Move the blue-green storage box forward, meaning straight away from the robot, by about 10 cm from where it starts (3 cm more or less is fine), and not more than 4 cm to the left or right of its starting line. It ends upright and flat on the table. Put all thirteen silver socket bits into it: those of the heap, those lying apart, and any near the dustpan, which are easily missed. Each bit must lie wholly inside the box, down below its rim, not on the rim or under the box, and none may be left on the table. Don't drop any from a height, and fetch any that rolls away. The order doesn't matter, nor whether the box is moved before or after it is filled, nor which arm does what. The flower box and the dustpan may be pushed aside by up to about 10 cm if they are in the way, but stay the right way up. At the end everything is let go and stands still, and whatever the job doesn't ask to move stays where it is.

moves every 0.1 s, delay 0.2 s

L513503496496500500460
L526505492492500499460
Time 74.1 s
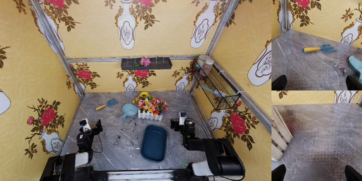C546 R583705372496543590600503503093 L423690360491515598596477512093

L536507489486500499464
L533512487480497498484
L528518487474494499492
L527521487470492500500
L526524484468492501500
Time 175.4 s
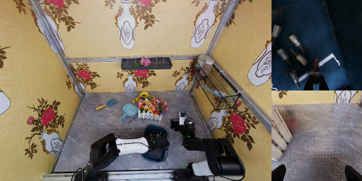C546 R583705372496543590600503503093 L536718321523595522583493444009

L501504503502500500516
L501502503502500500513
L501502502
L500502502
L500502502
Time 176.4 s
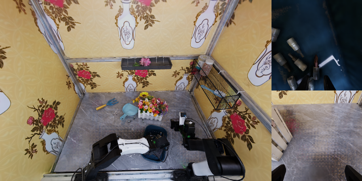C546 R583705372496543590600503502093 L536720322524594524583493445024

hold
L497483497500502501500
L494467496500504501500
L487451499500507502500
L484434503500509501500
L480433508500510499515
L472443511499511500515
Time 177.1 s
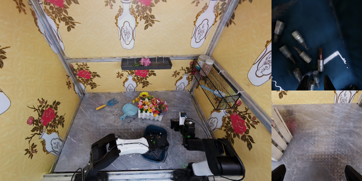C546 R583705372496543590600503502093 L533714321520595523580497441024

L461462513498510503508
L457475512498511504500
L455484509498512504500
L454489509498513503500
L457491510498513502500
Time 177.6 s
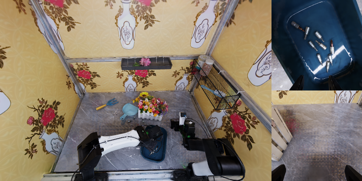C546 R583705372496543590600503502093 L522701326521595521575499434038

L459492511498514501500
L461495510498514501500
L461497509498515500500
L462498509498515500500
L463498510498515499500
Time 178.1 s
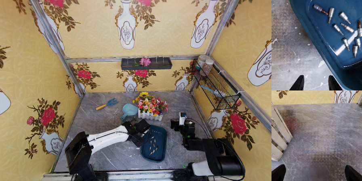C546 R583705372496543590600503502093 L505703331516597517567502426038

L465498511499515499500
L466499510499515498500
L467500510500515498500
L467500510500515497500
L468501511500514497500
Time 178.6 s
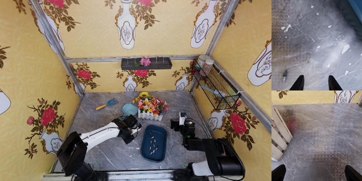C546 R583705372496543590600503502093 L486707336513599511556502417038

L469501512500514497500
L470502513501514496500
L470503512501514496500
L471507511500513496500
L476507510500513496500
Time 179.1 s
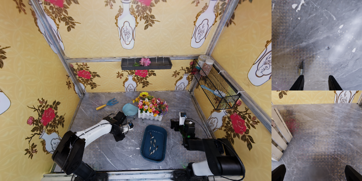C546 R583705372496543590600503502093 L470712341512599508546501411038

L484506508500511496500
L494511504500509496500
L501513501500507496500
L503514500499505496500
L504511502499503495500
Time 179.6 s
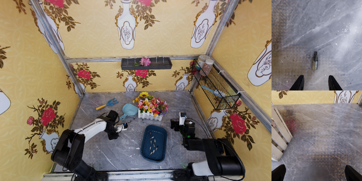C546 R583705372496543590600503502093 L462717344512599507537502407038

L504506503500502495500
L504504502500501495500
L505504501500500495500
L505506501499500495500
L505507500499500496500
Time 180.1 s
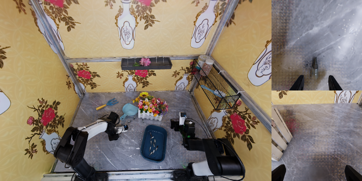C546 R583705372496543590600503502093 L462721345512599507535502406038

L505505500499500496500
L505502500499500496500
L505499500499500496500
L505498499499500496500
L504498498498500496500
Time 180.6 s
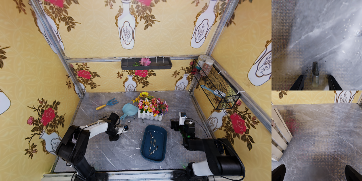C546 R583705372496543590600503502093 L462723345512599507535502406038

L504498498498500496500
L504498498498500496500
L504498498498500496500
L504498498498500496500
L504499498499500496482
L503499499499500497482
L501500500499500498470
L500500500500500499479
L499500500500500500492
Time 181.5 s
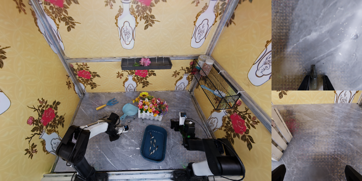C546 R583705372496543590600503502093 L463723345515599506535500406015

L499500500500500500492
L499500501500500501492
L501485500501502500492
L503469499501503500492
L515461499502505499492
L528457501504506498492
L537463498504507497492
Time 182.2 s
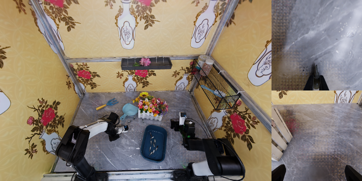C546 R583705372496543590600503502093 L464719345516599505534499406009

L540471494502506498492
L540474494502505497492
L541475496502504497492
L542477497502504497492
L543480497502504497492
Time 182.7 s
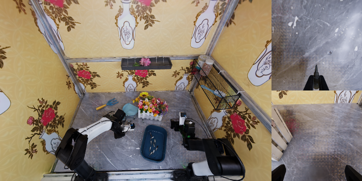C546 R583705372496543590600503502093 L477710344520598507523502403009

L542483496501504498492
L542484496502504498492
L543484497502505498492
L543484498503505497492
L544485498503505497492
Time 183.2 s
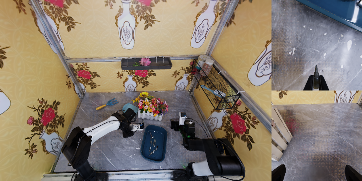C546 R583705372496543590600503502093 L494704343523597507514504401009

L543485498503505497492
L544487498503505498492
L545488498504505498492
L545491497504505498492
L544494497504505498492
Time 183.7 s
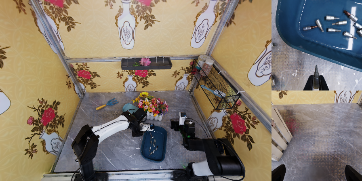C546 R583705372496543590600503502093 L513700343528596508503507400009

L543498499504504498492
L543502500505504498492
L541509500505504498492
L541514501506504498492
L536520503506504497492
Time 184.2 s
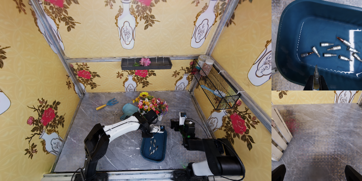C546 R583705372496543590600503502093 L529702341530595506494509401009

L531521505507503496492
L524515506507502495492
L519512506507502495492
L514514504506502496492
L511517503505502498492
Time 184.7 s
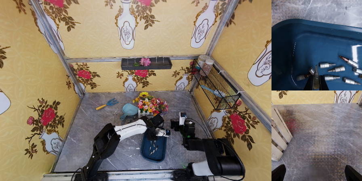C546 R583705372496543590600503502093 L537711341532594507490511401009

L509517502504502499492
L509512501504502499492
L508509501504502499492
L509508501504502499492
L509510501504501499492
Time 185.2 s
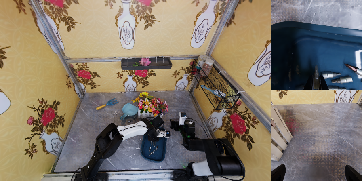C546 R583705372496543590600503502093 L539716342534594508488513402009

L508511500503501500492
L507510500503501500492
L506506500503501500516
L506503501503501499516
L506501500503500499513
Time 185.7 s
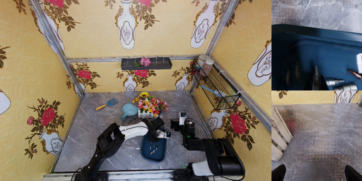C546 R583705372496543590600503502093 L540719342534594508487513402011

L505502500503500499500
L504502499503500500500
L504502499
L504501500
L502501500
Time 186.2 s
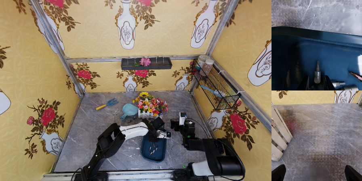C546 R583705372496543590600503502093 L541720342535593509487515402023

hold
hold
hold
hold
hold
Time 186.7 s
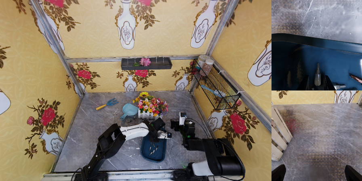C546 R583705372496543590600503502093 L541720342535593511487517402023

L496484499
L492467499
L486451503
L484433509
L482427517502501496519
L475433523502501495519
L466451523501501497510
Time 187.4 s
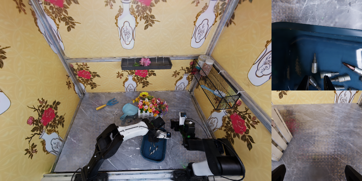C546 R583705372496543590600503502093 L538711343532594510487515402032

L463465521
L463474520498503498500
L463478519497504498500
L462483519497504498500
L462486518496504498500
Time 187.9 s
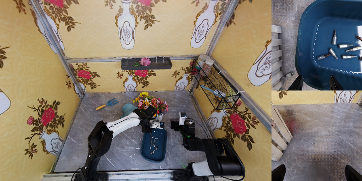C546 R583705372496543590600503502093 L525702354532594511489515402042

L463489516496505498500
L464490516496505497500
L465492516496505497500
L465495516495505498500
L466499515494505498500
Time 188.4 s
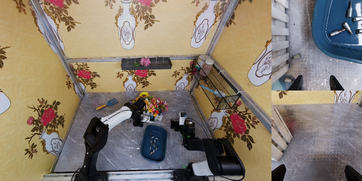C546 R583705372496543590600503502093 L510703364532594508489512401042

L467502516494506499500
L469505518494505498500
L469505519494505498500
L471506518494505497500
L474505515495505497500
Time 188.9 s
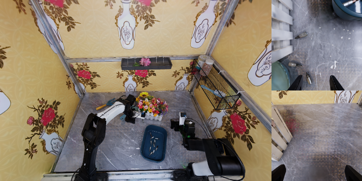C546 R583705372496543590600503502093 L495707373531595502488506401042

L481503509495505497500
L487503505496504497500
L491502504496504497500
L493502503497503497500
L493501503497502497500
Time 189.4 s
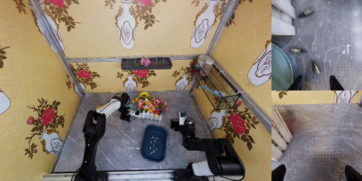C546 R583705372496543590600503502093 L487712379531595498485502401042

L494499502497502497500
L497498501498502497500
L500499500498501497500
L501500499498501496500
L502502500498501496500
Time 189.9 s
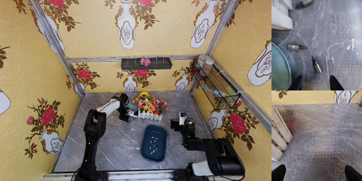C546 R583705372496543590600503502093 L484715380530595496484501401042

L502503499498501497500
L501502498498501497500
L500499498498501497500
L500497497498501497500
L500497496497500497500
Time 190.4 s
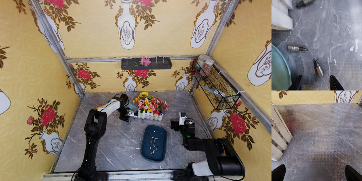C546 R583705372496543590600503502093 L485717381531595496484501401042

L500497496497500497500
L499497496497500498500
L498498497
L499498497
L500498498
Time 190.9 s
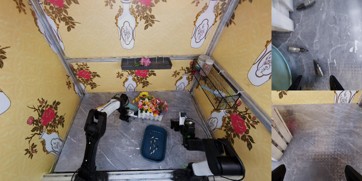C546 R583705372496543590600503502093 L485717380533594495483501401042

L500499500
hold
L501499502
L501498502
L501498502
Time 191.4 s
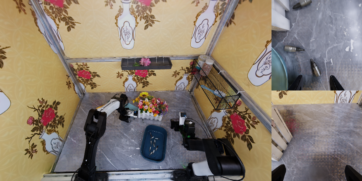C546 R583705372496543590600503502093 L485717379533594493483499401042

L500499502
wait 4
L501506500
L502510499
L503514499
L503516498
L503516496
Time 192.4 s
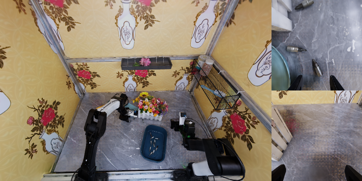C546 R583705372496543590600503502093 L485717380533594494483500401042

L503516495
L504515496
L504515496
L504515496
L503512496
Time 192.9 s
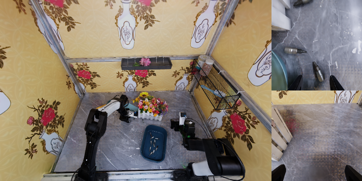C546 R583705372496543590600503502093 L485720381533594495483500401042

L503510495
L503508495
L503507494
L503507494
L503507494
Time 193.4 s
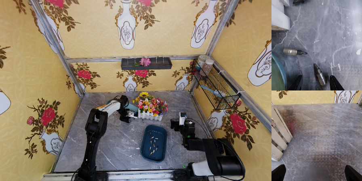C546 R583705372496543590600503502093 L485722381534594495483501401042

L502506495
L501503498
hold
hold
hold
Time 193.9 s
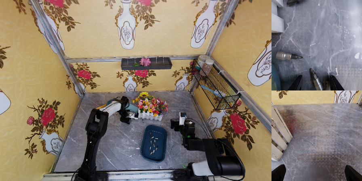C546 R583705372496543590600503502093 L486723379533594494484500401042

hold
L499500500501500500460
L499500500501500500460
L499500499500500500480
L498500498499500501491
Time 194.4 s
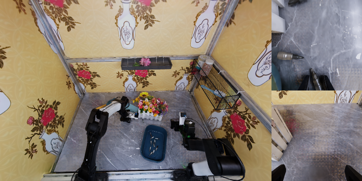C546 R583705372496543590600503502093 L487723380534594495484501401010

L498500498499500501491
L498500498499500500491
L497485497501500500491
L497470496502500500491
L506462490504500500491
L516454486506499499491
L527452483509499498491
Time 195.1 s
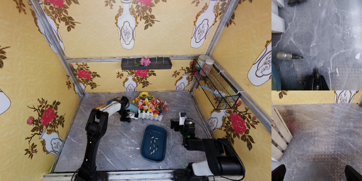C546 R583705372496543590600503502093 L486722379533594494484500401010

L534455482510499498491
L535462483510498498491
L534467486511496498491
L533468488512495497491
L534467490513495497491
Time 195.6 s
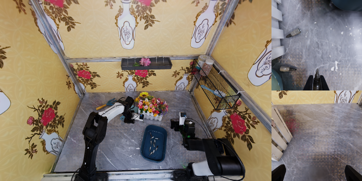C546 R583705372496543590600503502093 L498711369532595499482505402010

L536465491513495496491
L537465491513495495491
L536468490513495495491
L536469489512495495491
L537471490511496495492
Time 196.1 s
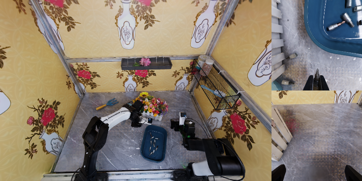C546 R583705372496543590600503502093 L511707361532594508484513402010

L538472490509496495492
L540476490508496495492
L542478492508496494492
L541491493506496495492
L538505494505496496492
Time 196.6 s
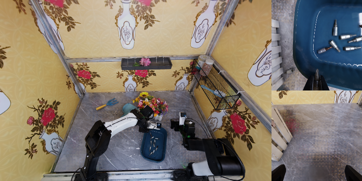C546 R583705372496543590600503502093 L526703351532594514484520403010

L531518499504496496492
L525519503504497496492
L520512506505497495492
L515512507505497495492
L512512508505498496492
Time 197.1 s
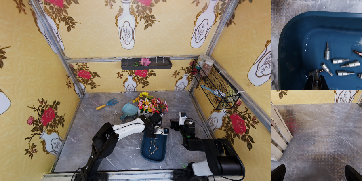C546 R583705372496543590600503502093 L535710347532594515485520403010

L511511507504499496492
L511509507504499496492
L510505506504499496492
L511502507504499496492
L511502507504500496492
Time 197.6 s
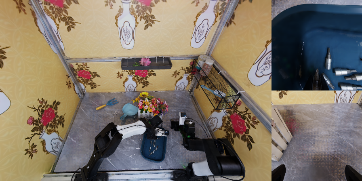C546 R583705372496543590600503502093 L536717347532593516487521403010

L511503507503500497492
L510504507503500497492
L510503507503500497492
L510498507503500497516
L509495506503500497516
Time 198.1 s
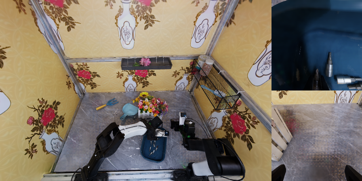C546 R583705372496543590600503502093 L537720347532593517487522403010

L509494506503500497513
L509493506503500497500
L509493506503500497500
L508493506503500497500
L508493505503500497500
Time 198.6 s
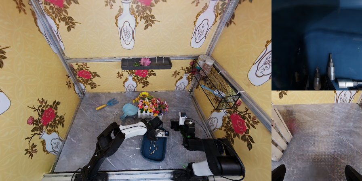C546 R583705372496543590600503502093 L538721348533593517487522403024

L506494504502500497500
L504496503
L501497501
L500498501
hold
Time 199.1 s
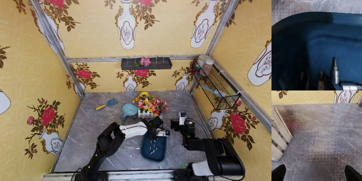C546 R583705372496543590600503502093 L540720349535592519488525404024

hold
L495482498500495499500
L491465496500490498500
L483452494499483497500
L476440491499479495500
L467448488499477494514
L458463485497476496514
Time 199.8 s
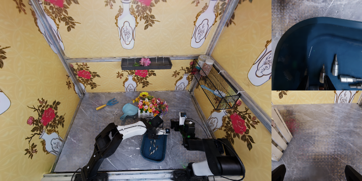C546 R583705372496543590600503502093 L538710349536590524500526403024

L451482485496475497508
L450490488496475497500
L448494493497474495500
L451493498499474492500
L453496507500472489500
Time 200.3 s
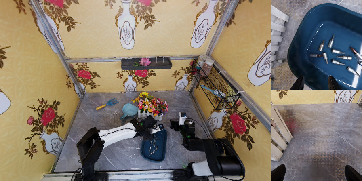C546 R583705372496543590600503502093 L525700343534589530525522406038

L453499514501472488500
L458503522501472488500
L461506526501473487500
L467507532502474486500
L470508535502475486500
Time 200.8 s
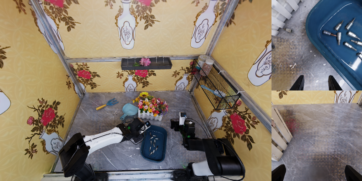C546 R583705372496543590600503502093 L505702345532586540558515420038

L478506539502476485500
L483506541502477485500
L488511542502478485500
L489517541500479487500
L492517540500481487500
